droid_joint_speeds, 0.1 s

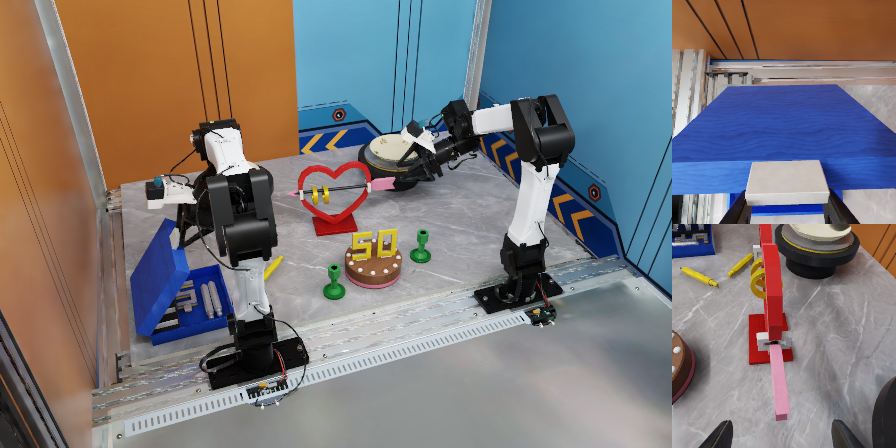R joints 0 92 63 -31 -57 -62, 356 -166 154, 26 83 -49, 96 -27 6, 60. L joints -2 76 72 -86 -36 -92, 207 398 201, 2 59 -81, 100 -1 1, 45. Camera -760 404 920, 75 -26 -60, -33 -94 0

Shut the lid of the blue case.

[0.00, 0.00, 0.00, 0.00, 0.00, 0.00, 0.37, -0.40, 0.05, -0.29, 0.17, 0.16, -0.40, 0.57]
